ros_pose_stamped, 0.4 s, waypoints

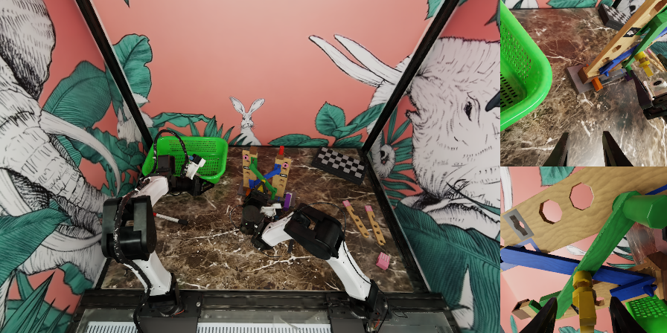R 392 14 137, 97 -24 2, 11 39 -92, 51. L 398 216 142, 38 -76 -53, -63 -63 45, 32. Camera -122 54 879, 64 0 -77, 1 -100 1
right_pose: {position: {x: 0.3916, y: 0.0143, z: 0.1369}, orientation: {x: -0.308, y: 0.629, z: -0.460, w: 0.546}}
right_gripper: {position: 0.0508}
left_pose: {position: {x: 0.3985, y: 0.2163, z: 0.1422}, orientation: {x: 0.843, y: -0.237, z: 0.324, w: 0.357}}
left_gripper: {position: 0.0318}

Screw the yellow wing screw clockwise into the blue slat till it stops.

right_pose: {position: {x: 0.3865, y: 0.0076, z: 0.1327}, orientation: {x: -0.311, y: 0.631, z: -0.479, w: 0.525}}
right_gripper: {position: 0.0514}
left_pose: {position: {x: 0.3985, y: 0.2163, z: 0.1424}, orientation: {x: 0.842, y: -0.238, z: 0.325, w: 0.358}}
left_gripper: {position: 0.0321}
